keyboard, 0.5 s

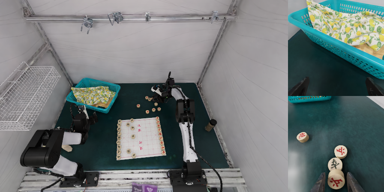R 74 850 687, -83 54 14, 23 11 97, 35. L -391 793 496, -23 42 88, 97 -1 26, 93. Camera 872, 0 77 64, 100 0 0

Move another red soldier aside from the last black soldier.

R> x15
